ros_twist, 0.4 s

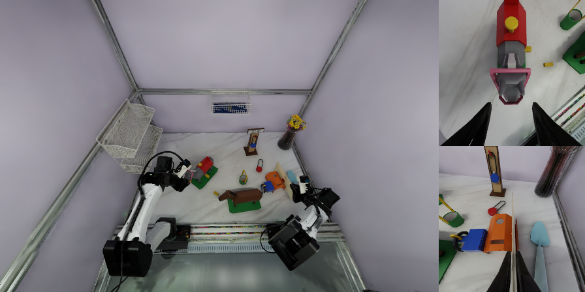R 212 -368 120, 86 19 -48, 22 -97 1, 6. L 230 246 164, 39 -31 -86, -63 -78 0, 64. Camera -125 63 892, 63 -2 -77, -1 -100 1

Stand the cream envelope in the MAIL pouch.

right_twist: {linear: {x: 0.000, y: -0.001, z: -0.007}, angular: {x: -0.03, y: -0.02, z: 0.02}}
right_gripper: {position: 0.000}
left_twist: {linear: {x: 0.000, y: 0.000, z: 0.000}, angular: {x: 0.00, y: 0.00, z: 0.00}}
left_gripper: {position: 0.064}
